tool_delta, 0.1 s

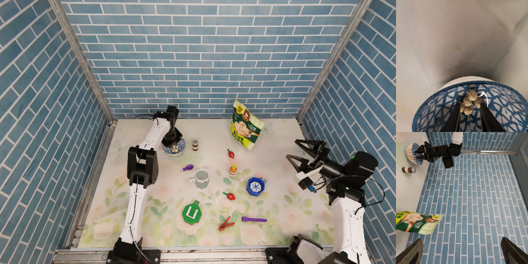R 341 583 396, -79 2 62, -3 -100 -2, 91. L -123 869 622, 4 99 15, 77 -12 62, 26. Camera 916, 1 77 63, 100 -1 0

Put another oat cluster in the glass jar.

R500500500500500500500 L503503502497502500501
